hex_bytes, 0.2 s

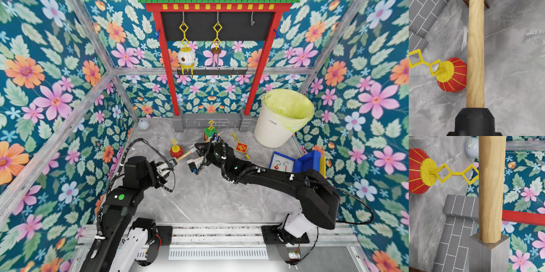R -33 585 389, -70 28 66, -20 -96 20, 33. L -168 592 286, 36 61 70, 56 47 -69, 24. Camera 799, 0 78 62, 100 0 0

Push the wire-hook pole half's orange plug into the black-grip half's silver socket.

8008008008028087FC9FC7FF8037FC800800800FFF
